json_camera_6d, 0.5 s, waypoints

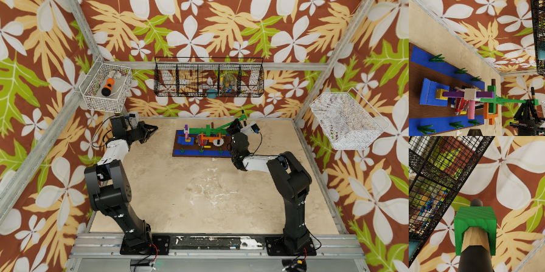R 171 -77 918, 15 -82 55, 56 53 64, 12. L -246 -40 887, 64 -31 70, 45 -59 -67, 0. Camera 874, 1 -63 -78
{"right": {"position": [0.171, -0.077, 0.918], "rotation": [0.814, -0.213, -0.540, 0.561, 0.529, 0.637], "gripper": 0.012}, "left": {"position": [-0.246, -0.040, 0.887], "rotation": [-0.619, -0.748, 0.240, 0.451, -0.588, -0.672], "gripper": 0.000}}

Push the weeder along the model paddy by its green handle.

{"right": {"position": [0.147, -0.078, 0.918], "rotation": [0.819, -0.210, -0.535, 0.555, 0.529, 0.642], "gripper": 0.000}, "left": {"position": [-0.246, -0.040, 0.887], "rotation": [-0.618, -0.749, 0.239, 0.451, -0.587, -0.672], "gripper": 0.000}}
